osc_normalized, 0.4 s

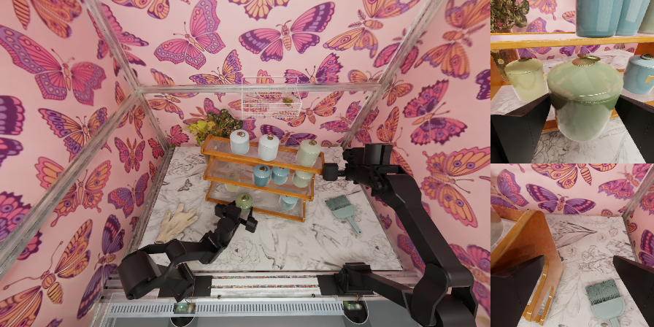R 353 -296 279, 76 3 -65, 4 -100 -1, 86. L 282 83 103, 87 -42 -23, -44 -90 0, 72. Camera -48 69 800, 63 0 -77, -1 -100 -1

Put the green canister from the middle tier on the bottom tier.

[0.000, 0.000, 0.000, 0.000, 0.000, 0.000, -1.00, 0.126, -0.046, -0.055, 0.001, 0.000, 0.045, -0.33]
